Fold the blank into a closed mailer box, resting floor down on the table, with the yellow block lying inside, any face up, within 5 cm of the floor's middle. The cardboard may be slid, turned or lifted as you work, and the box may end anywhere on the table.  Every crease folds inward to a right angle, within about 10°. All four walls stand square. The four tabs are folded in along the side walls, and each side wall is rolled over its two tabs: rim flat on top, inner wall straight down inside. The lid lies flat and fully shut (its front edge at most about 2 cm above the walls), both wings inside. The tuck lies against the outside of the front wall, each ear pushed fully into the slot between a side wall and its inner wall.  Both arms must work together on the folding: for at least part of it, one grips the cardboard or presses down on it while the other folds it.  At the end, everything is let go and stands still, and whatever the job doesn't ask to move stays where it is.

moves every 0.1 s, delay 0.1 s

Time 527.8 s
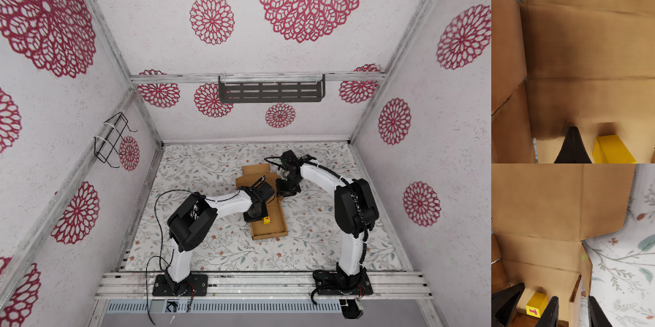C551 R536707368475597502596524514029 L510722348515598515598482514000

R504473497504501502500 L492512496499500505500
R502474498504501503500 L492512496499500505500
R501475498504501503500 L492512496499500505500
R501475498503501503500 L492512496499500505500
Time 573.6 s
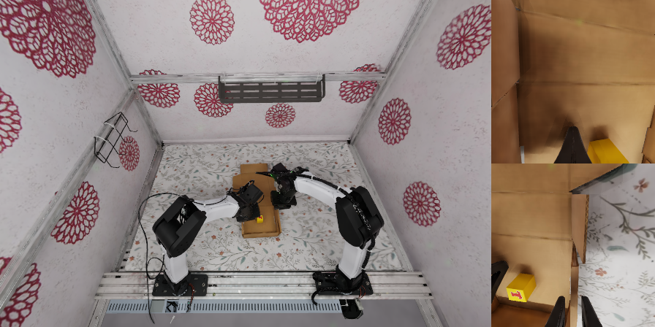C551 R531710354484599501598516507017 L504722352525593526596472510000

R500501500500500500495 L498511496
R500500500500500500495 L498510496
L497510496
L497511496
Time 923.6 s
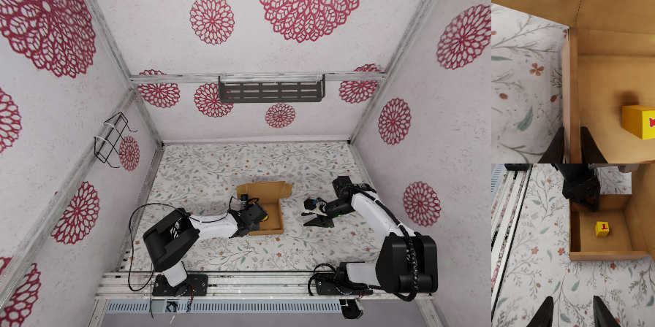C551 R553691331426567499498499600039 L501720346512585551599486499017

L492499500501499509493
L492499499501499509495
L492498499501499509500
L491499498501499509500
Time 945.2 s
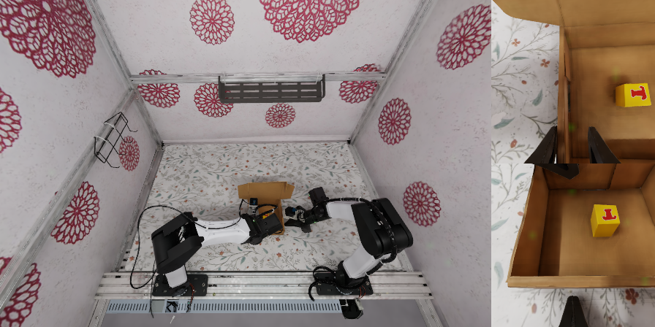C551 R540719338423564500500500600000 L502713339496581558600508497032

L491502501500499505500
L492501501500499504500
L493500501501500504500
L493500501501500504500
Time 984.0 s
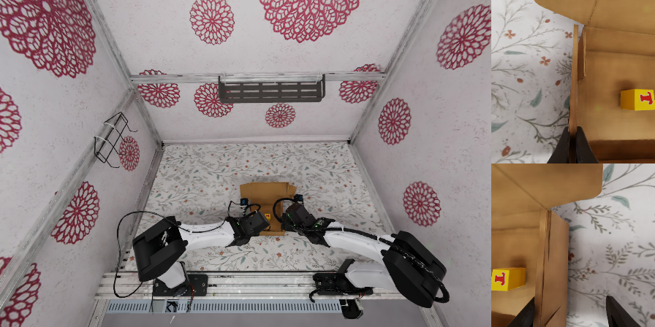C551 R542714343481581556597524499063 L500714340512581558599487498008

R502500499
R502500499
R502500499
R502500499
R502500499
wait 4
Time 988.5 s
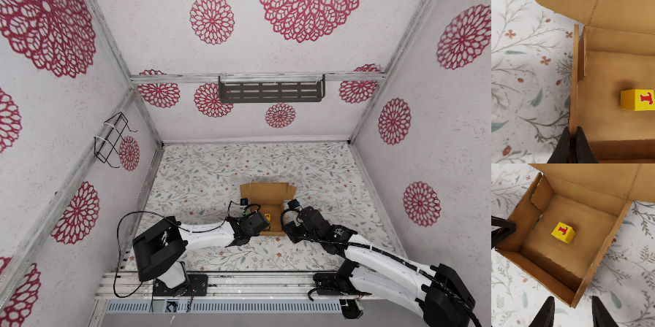C551 R537703331453575547584522549036 L500714340511581558599488498008

R484491496509472502500
R484493496508472502500
R485494496508472502500
R485493495508471502500
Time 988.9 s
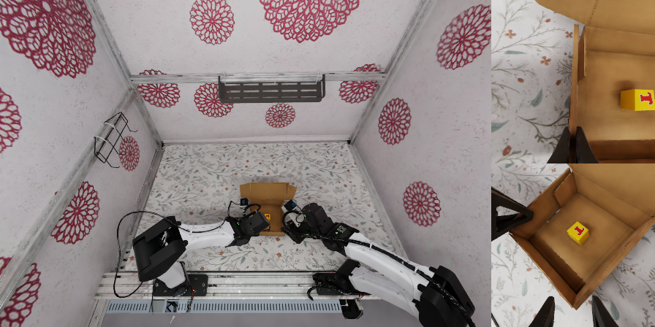C551 R536703330445573539571518568036 L500714340511581558599488498008

R484490495509471502500
R484488496510471503500
R483486497509471503500
R485486497509471503500
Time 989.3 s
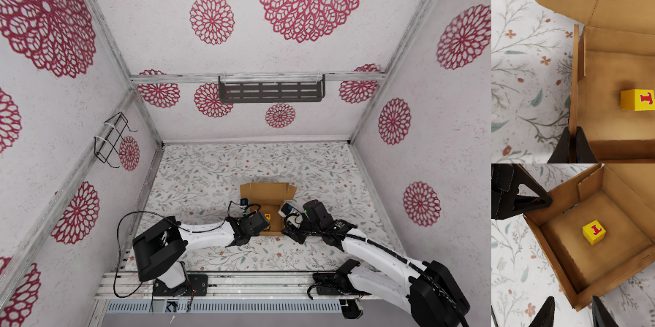C551 R534704329438573529553512584036 L500714340511581558599488498008

R485487496508471503500
R487488494508472503500
R487489493507472502500
R488489493507472502500
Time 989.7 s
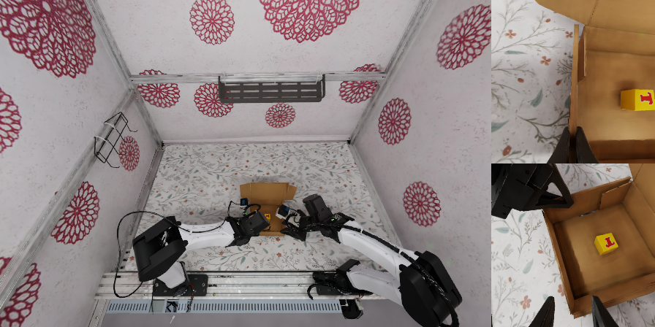C551 R533703329433572518532506595036 L500714340511581558599488498008

R488490494507472502500
R488496494504479503495
R487500494502486503495
R487502494500492504500
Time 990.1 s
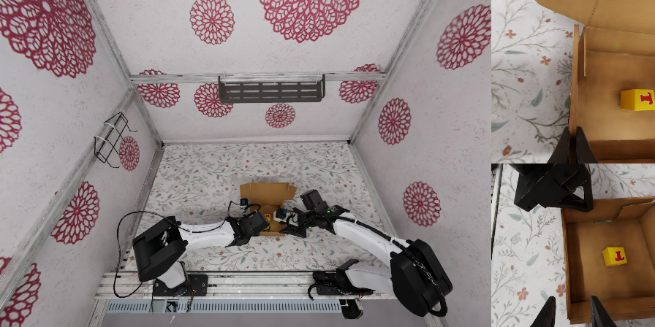C551 R531703329431572508511499599033 L500714340511581558599488498008

R488499496500494504500
R488500496499495504500
R488503495499496504500
R487505495498496504500
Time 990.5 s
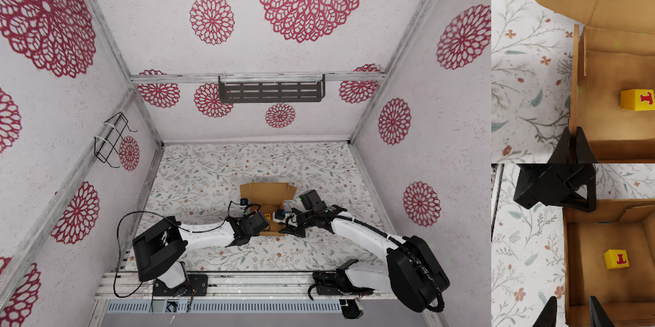C551 R530704329431572508509498600032 L500714340511581558599488498008

R487506495498497504500
R488503497498497504500
R489500497498498504500
R491498497498498503500
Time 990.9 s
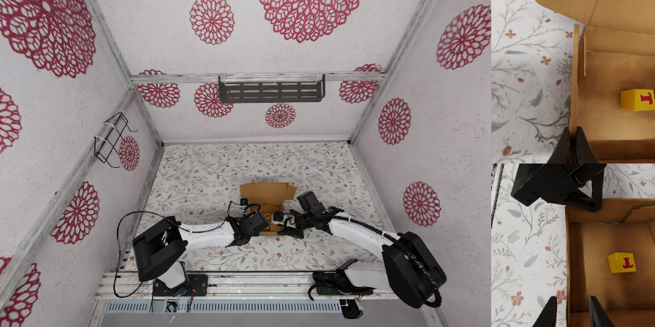C551 R529706329431572507507497600032 L500714340511581558599488498008

R491498496498498503500
R492498495497498503500
R492499495497498503500
R493499495497498503500
R493499495497498503500
R493499495497499503500
R493499495497498503500
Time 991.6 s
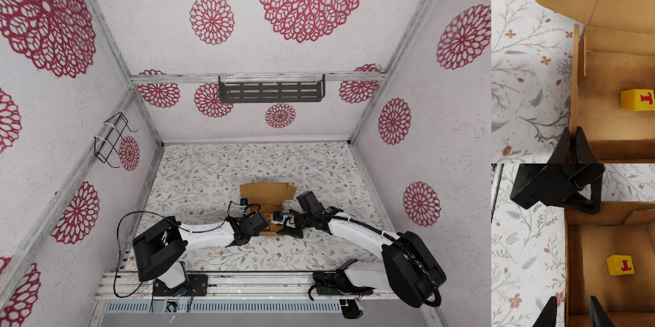C551 R528706329430571507507496600032 L500714340511581558599488498008

R493498495497498503500
R493498496497498503500
R493498496497498503500
R493498496497498503500
R493498496497498503500
R493498496497498503500
R493497496497498502500
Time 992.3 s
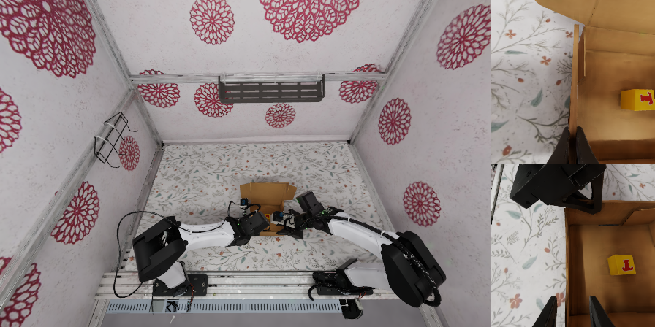C551 R528707328430571507507497600032 L500714340511581558599488498008

R494496497
R496496499
R497496501
R497496501
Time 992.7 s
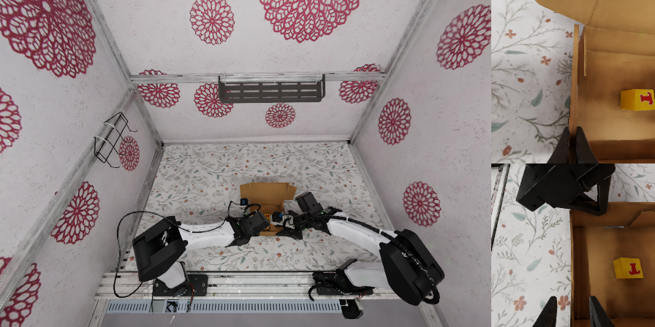C551 R528707327429571504505499600032 L500714340511581558599488498008

R497496501
R497496501
R497496501
R497496501
R497496501
R497496501
R498496502
R498496502
R499497501
hold
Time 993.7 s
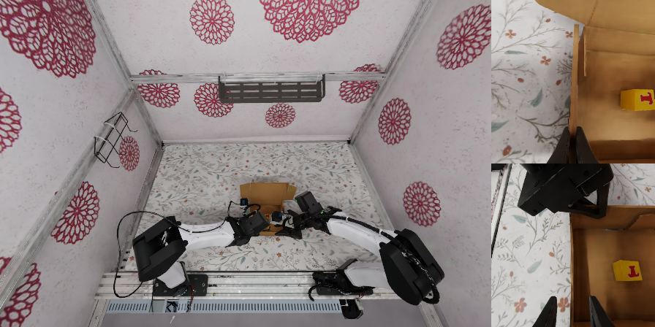C551 R527706328429570504505500600032 L500714340511581558599488498008

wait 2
R497504501500500500495
R494508501500501500495
R494510501501501500490
R495511502501501500492
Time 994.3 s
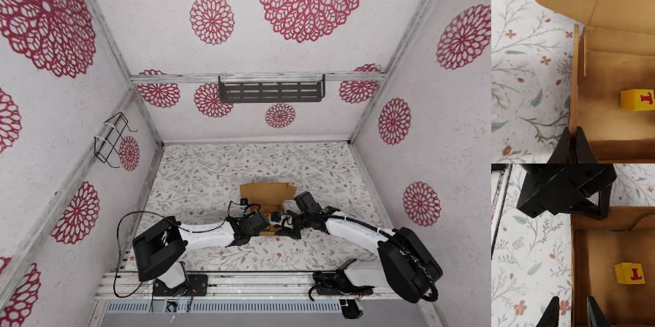C551 R526707327429570503505500600026 L500714340511581558599488498008

R497512502
R498515501
R499515500
R501513501
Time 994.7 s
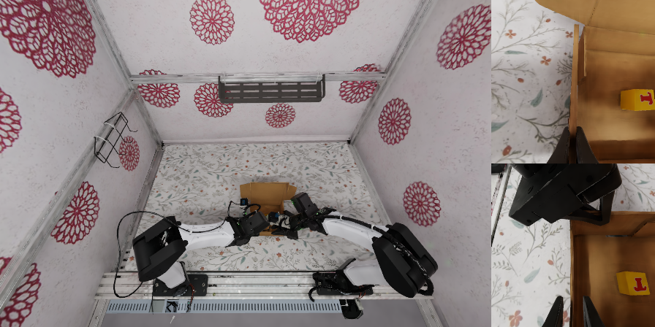C551 R523709328428569503504500600020 L500714340511581558599488498008

R502511501501502498495
R502510501
R502511500
R503512500501502498500
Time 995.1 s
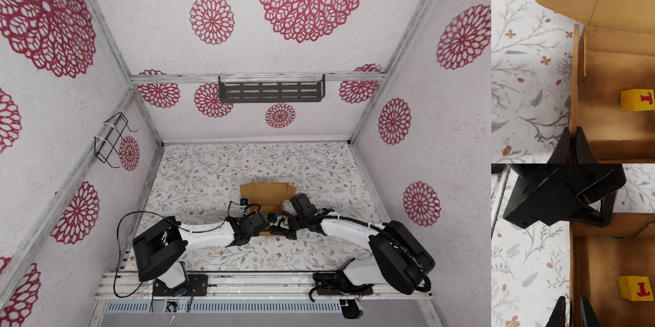C551 R522709328427568503504500600016 L500714340511581558599488498008

R504512500501502497500
R505511501501502497500
R505509501501502497500
R505509501501502497500
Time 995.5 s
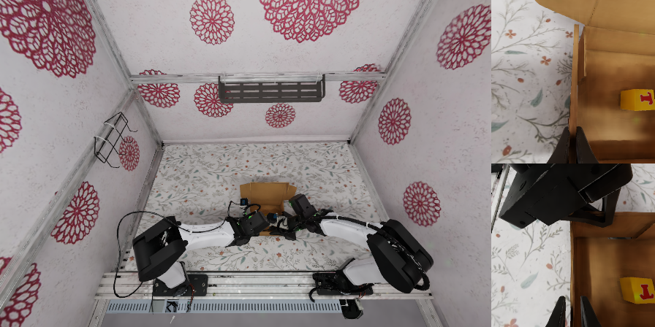C551 R522710328427568503504500600016 L500714340511581558599488498008

R505508501501502497500
R505508501501502497500
R505508500501502497495
R505508500501502497495
R505508500501502497493
R505508501501502498494
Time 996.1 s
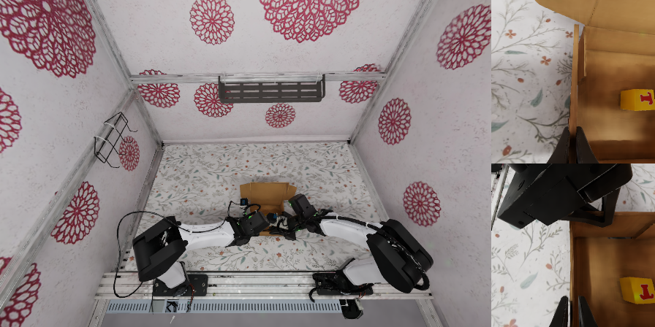C551 R522711328427568503504500600010 L500714340511581558599488498008

R505508501501502498495
R505507502
R505506502
R505506502
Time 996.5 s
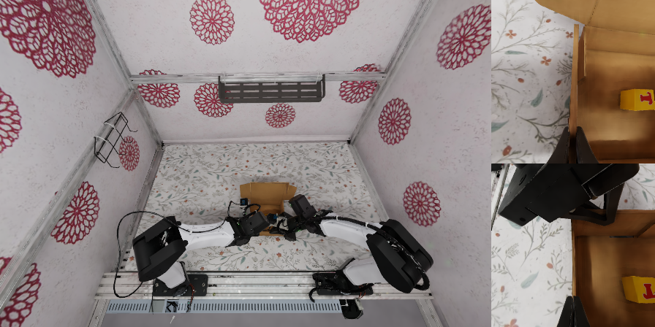C551 R522711327427568503504500600002 L500714340511581558599488498008

R504506502
R504506502
R505506502
R505506502
R505506502
R504506502
R504506502
R504506501
R504506501
R505506502
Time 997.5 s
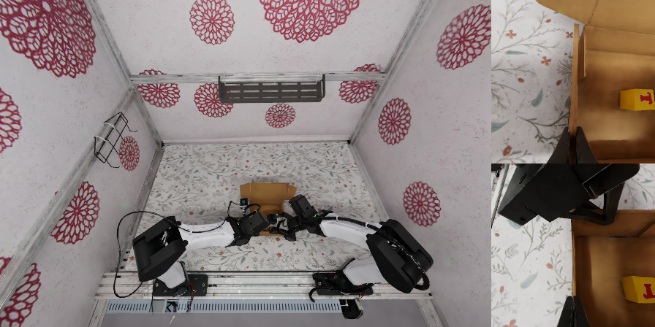C551 R522711327427568503504500600002 L499714340511581558599488498008

R505506502500501497500
R505505502500501497500
R504505501
R504505500
R504505500
R504505501
R502503500500501499500
R500500500500500500500 L502500500
L502500500
L503500500
L503500501
L504500501
L505500501
L506499501
L507499501
L508499501
L509499501
L509499501
L509499501
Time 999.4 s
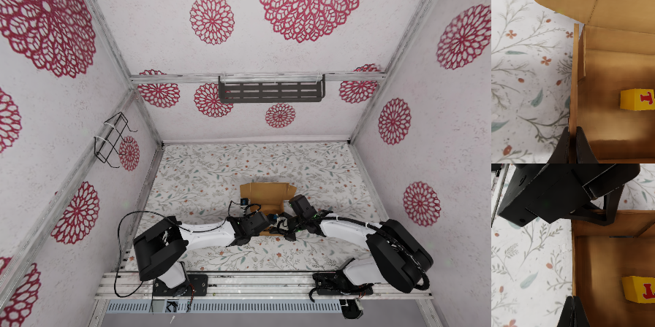C551 R522711327427568503504500600002 L500714340510581558599489498008

L509499501
L509499501
L508499501
L507498501
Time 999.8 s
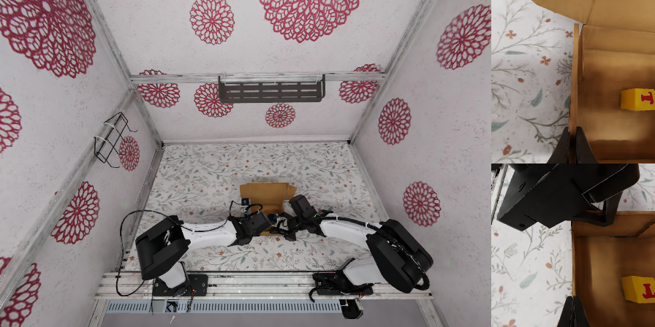C551 R522711327427568503504500600002 L500714340509581558600490498008

L507498501500500497500
L507498501500500497500
L507498501500500497500
L507498501500500496500
L507498501500500496500
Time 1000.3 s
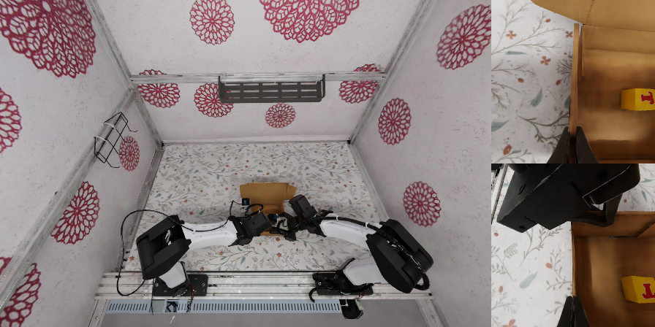C551 R522711328427568503504500600002 L500714340508581557600491498008

L507498501500500496500
L507498501500500496500
L507499501500500496500
L506498502500500496500
L506498502501500497500
L506498502501500497500
L506498502501500497500
L506498502501500497500
L506498502501500497500
L506498502500500497500
L506498502500500497500
L506498502500500497500
L506498502501500497500
L505498502501500497500
L505498502501500497500
L505498502501500497500
L505498502501500497500
L505498502501500497500
L505498502501500497500
L505498502501500497500
L505498502
L505498502
L505498502
L505498502
L504498502
L504498501
L504498501
L504498501
L504498501
L504499501
L504498501
L504498501
L504499501
L503498501
L501499501501500498526
L498499501501500498526
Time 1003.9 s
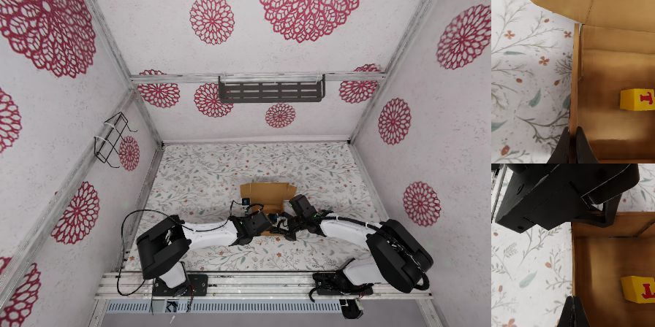C551 R522711328427568504505500600002 L502714340511581558599488498013

L489502499500500503516
L477507495498500510500
L472510494498500513500
L469511493497500514500
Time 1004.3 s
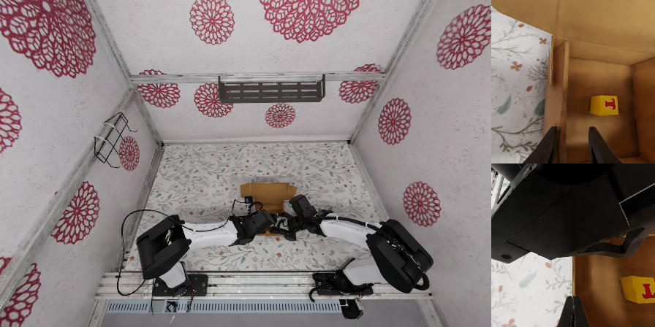C551 R522711328427568504505500600002 L508711342521578559597475497034

L468511493497500515500
L467511492497500516500
L466511491497500516500
L466511492497500516500
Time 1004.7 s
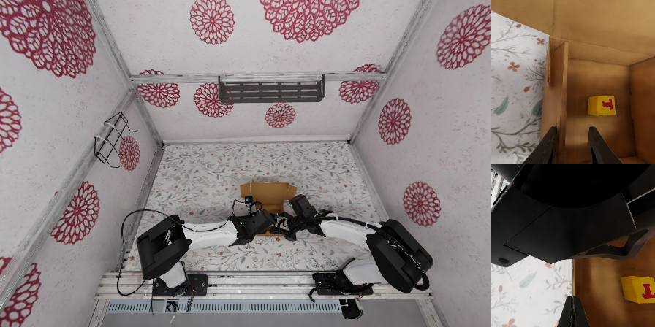C551 R522711328427568504505500600002 L509711342522577559597474497034

L465510492497500516500
L465510492497500516500
L465509491497500516500
L465509491497500516500
L465509491497500516500
L465510491497500516500
L465510491497500516500
L466511491497500516500
L466514491496500517500
L466515491496500517500
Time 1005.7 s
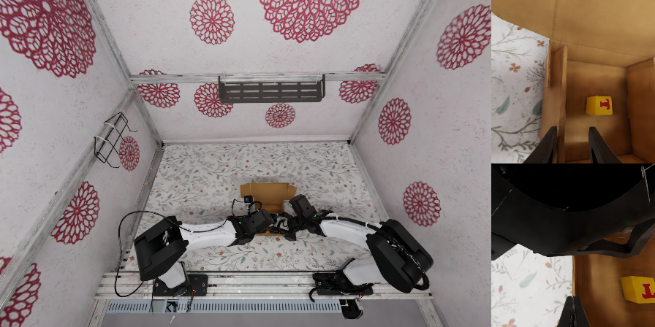C551 R522711328427568503505500600002 L509710342523577560596473497034

L466515491496500517500
L466515491496500517500
L466515491496500517500
L466515491496500517500
L468514492496500516500
L471512493497499514500
L477510495497499511500
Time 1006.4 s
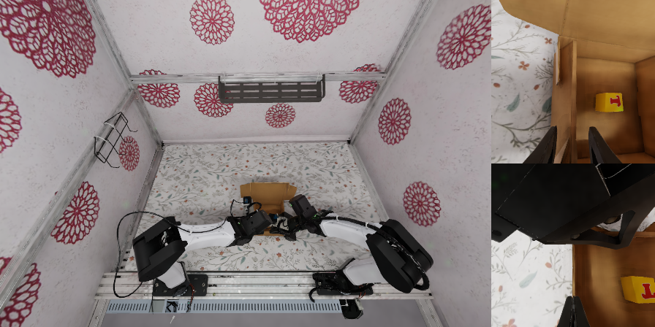C551 R522711328427568503505500600002 L505711341520578559598478496034

L481509495497499510500
L482508495497499509500
L483508495497499509500
L483508495498499509500
L483508495498499509500
L483508495497499509500
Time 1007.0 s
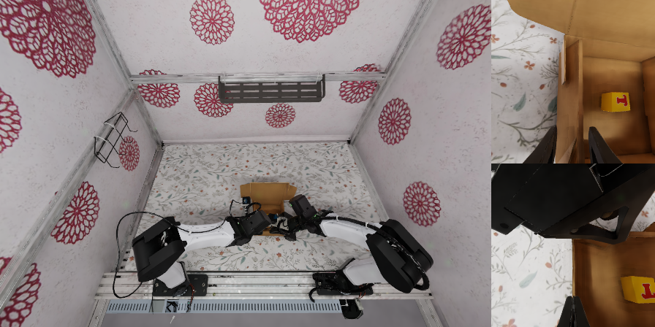C551 R522711328427568503505500600002 L504711341518579559598480496034

L484508495497499508500
L484508495497499508500
L484507495497499508500
L484508495497499508500
L484508495497499508500
L484507495497499508500
L484508495497499508500
L483502494497499508500
L483498493497499508500
L483497493497499508500
L485497493497499508500
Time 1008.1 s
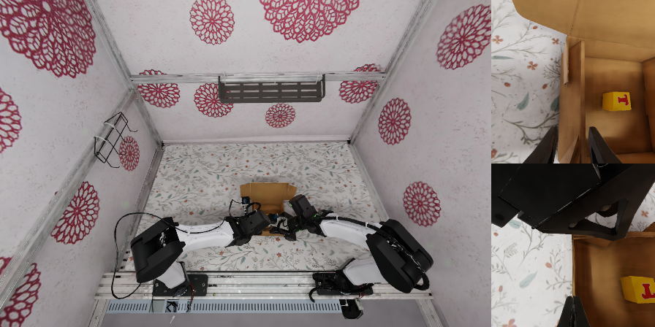C551 R522711328427568503505500600002 L503710340518579559598481496034

L486497493497499508500
L487495494498499507500
L489493494498499506500
L490494495498499506500
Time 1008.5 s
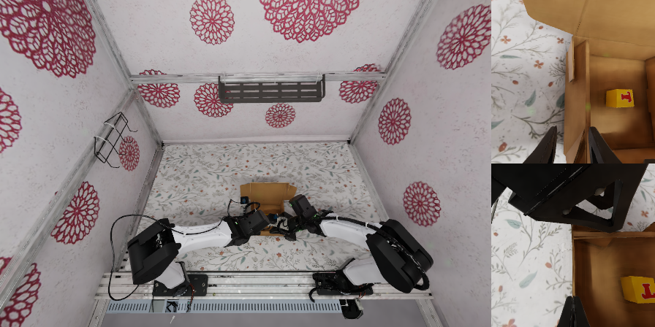C551 R522711328427568503505500600002 L502709340516580558598482497034

L490496495498499506500
L489499495498499506500
L489499494498499506500
L489499494498499506500
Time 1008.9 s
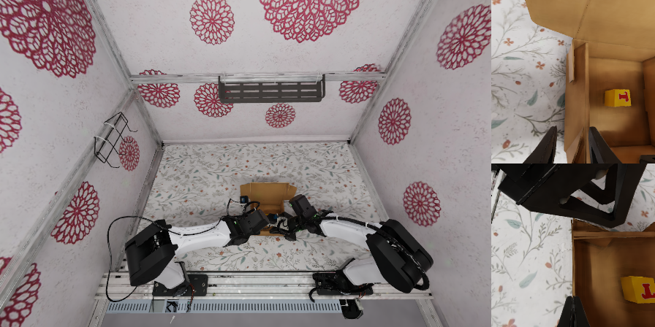C551 R522711328427568503505500600002 L501708339516579558598482496034

L488500493498499506500
L489501494498499506500
L489502495498499506500
L489503495498498507500
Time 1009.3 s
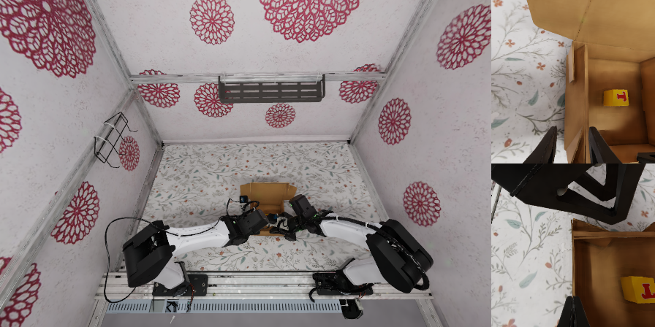C551 R522711328427568503505500600002 L501707339517579559598482496034

L489504495498498507500
L489504495498499507500
L489504495498499507500
L489504495498499506500
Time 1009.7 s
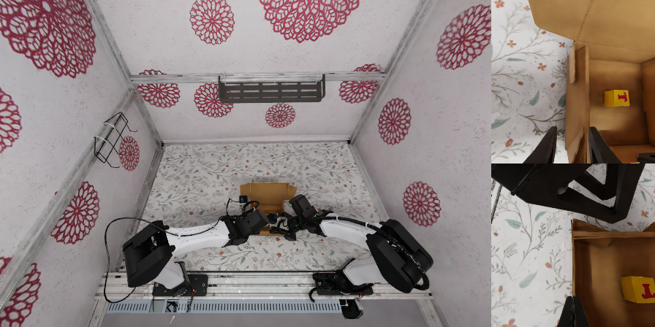C551 R522711328427568503505500600002 L501707339516579559598482497034

L489504495497499506500
L489504495497499506500
L490504494497499506500
L490504494497499506500
L490504494497499506500
L490504494497499506500
L490504494497499506500
L490504494497499506500
L491503495498499506500
L492502496498499505500
L492502496498499505500
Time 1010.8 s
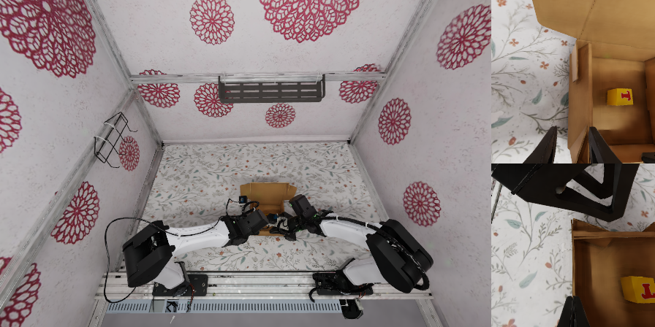C551 R522711328427568503505500600002 L500707339515580558599483497034

L492502497498499505500
L493502497499499504500
L493502497499499504500
L493502497499499504500
L493502497499499504500
L493502497499499504500
L493502497499499504500
L493502497499499504500
L493502497499499504500
L494502497498499504500
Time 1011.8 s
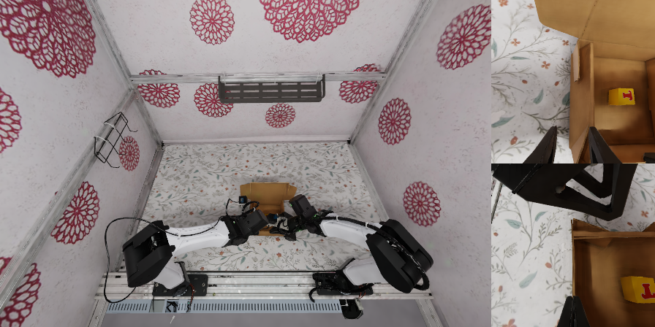C551 R522711328427568503505500600002 L499707339514580558599484497034

L495501497499499503500
L498500498
hold
hold
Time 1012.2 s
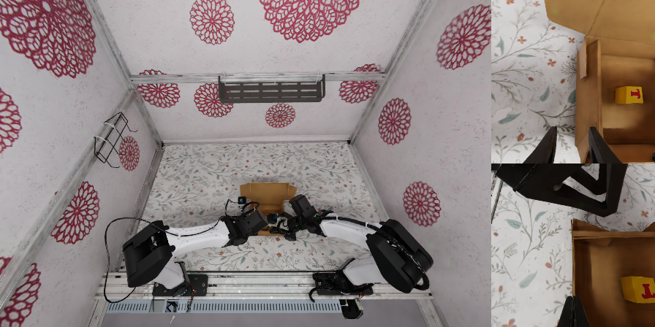C551 R522711328427568503505500600002 L498708338512581558599487498034

hold
hold
L503498501500501497516
L505498502500502494516
L506498502500503491509
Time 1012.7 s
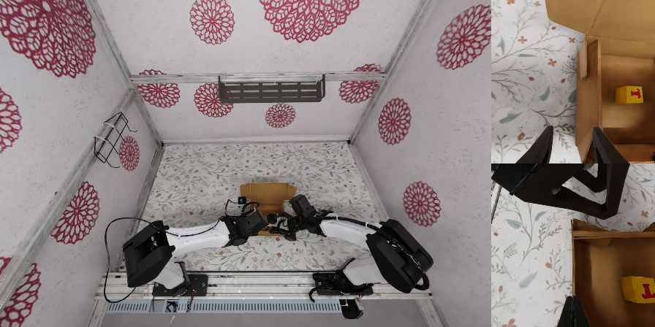C551 R522711328427568503505500600002 L498707338512581558599487498045

L507500501499504489500
L506505501498504490514
L506508502497503491514
L507510502497503491508
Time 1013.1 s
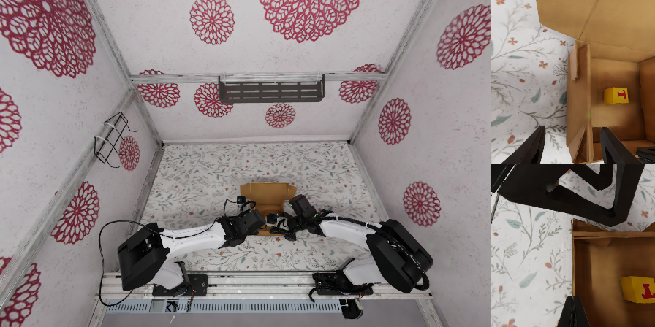C551 R522711328427568503505500600002 L500706339520579558597478497059

L507510502497503491500
L506510502497503491500
L507509503498503490500
L506507502498502492500
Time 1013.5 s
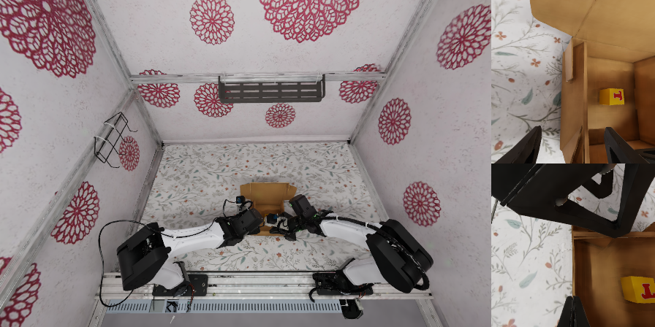C551 R522711328427568503505500600002 L502708339526578557596471497063

L504506501499502495500
L504504501499502497500
L502505500499502498500
L501511500498502498500
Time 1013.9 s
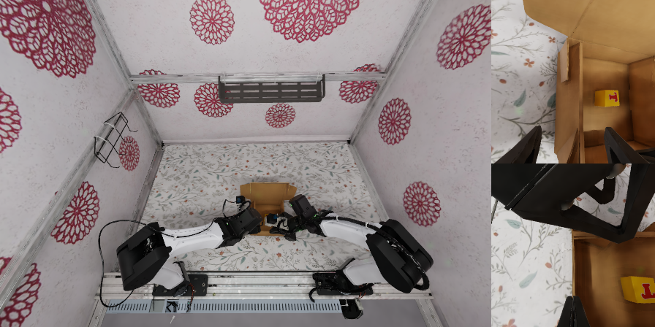C551 R522711328427568503505500600002 L503708340529577556594467496063

L501517501498502498500
L500522502497502499500
L499525502497502500500
L500523502497502500500
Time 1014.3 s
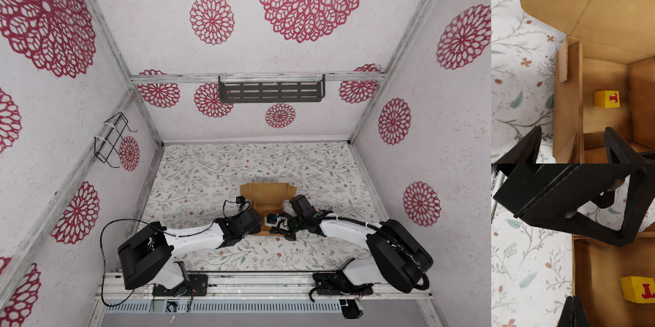C551 R522711328427568503505500600002 L503710340530577556594465496063

L500517501498502500500
L500516501498502500500
L499517501498503500500
L498520501498503500500
